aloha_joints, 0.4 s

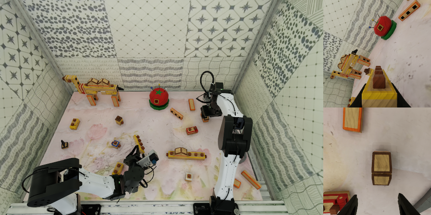R joints -6 124 107 -59 -6 -16, 476 -341 72, 23 7 -97, 19 -98 -3, 58. L joints -72 96 28 49 -67 40, 249 42 116, 99 -7 -15, -16 -53 -83, 31. Camera -107 -68 869, 63 0 -77, -1 -100 0
[-1.257, 1.684, 0.489, 0.863, -1.167, 0.698, 0.34, -0.102, 2.158, 1.861, -1.028, -0.104, -0.280, 0.64]

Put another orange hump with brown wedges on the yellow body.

[-1.257, 1.684, 0.489, 0.863, -1.167, 0.698, 0.00, -0.099, 2.171, 1.845, -0.990, -0.073, -0.258, 0.64]
